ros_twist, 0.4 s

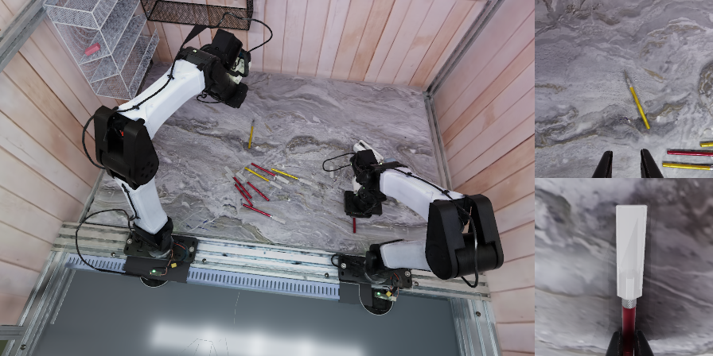R 161 -255 14, -3 -1 -100, 0 -100 1, 7. L 406 141 202, 45 -18 -88, -38 -93 -1, 21. Camera -192 -1 850, 47 3 -88, 11 -99 2

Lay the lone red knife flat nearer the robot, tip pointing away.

right_twist: {linear: {x: -0.002, y: -0.001, z: -0.002}, angular: {x: 0.00, y: 0.01, z: 0.00}}
right_gripper: {position: 0.000}
left_twist: {linear: {x: 0.000, y: 0.000, z: 0.000}, angular: {x: 0.00, y: 0.00, z: 0.00}}
left_gripper: {position: 0.021}
